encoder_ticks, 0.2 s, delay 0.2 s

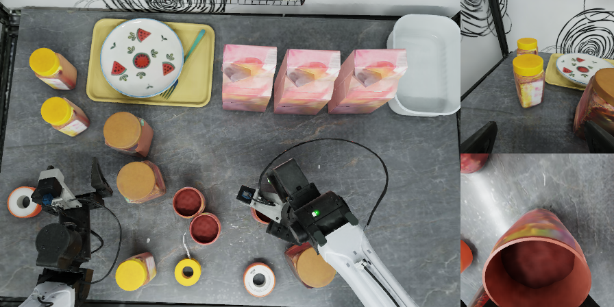R joints 31 100 72 -58 -5 -38, 271 -120 76, -1 11 -99, 93 -36 -5, 56. L joints -4 88 12 62 -15 -5, 356 323 109, 95 21 -23, 22 -98 3, 90. Camera 277 3 865, 15 -1 -99, 2 -100 1
2401,3187,2864,1384,1987,1618,56,2005,3049,2179,2759,1882,1993,90

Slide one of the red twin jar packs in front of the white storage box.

2307,3179,2860,1383,2025,1783,55,2005,3049,2179,2759,1882,1993,90
